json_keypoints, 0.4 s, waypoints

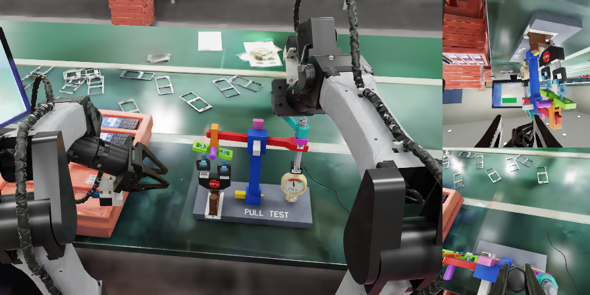R 403 -109 292, 70 21 -68, 22 -97 -7, 18. L 274 128 190, 22 -79 -57, 97 26 2, 36. Camera -262 -45 730, 76 8 -64, 10 -99 0
{"right": {"points": [319.5, -134.1, 374.3, 399.2, -90.1, 293.7, 407.7, -127.4, 290.9]}, "left": {"points": [247.0, 222.9, 258.7, 300.6, 135.3, 190.6, 246.6, 120.9, 189.6]}}

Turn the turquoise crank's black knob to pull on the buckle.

{"right": {"points": [301.0, -132.1, 359.2, 381.4, -107.9, 272.9, 384.5, -127.6, 272.6]}, "left": {"points": [246.8, 222.8, 258.4, 300.5, 135.2, 190.4, 246.3, 120.8, 189.3]}}
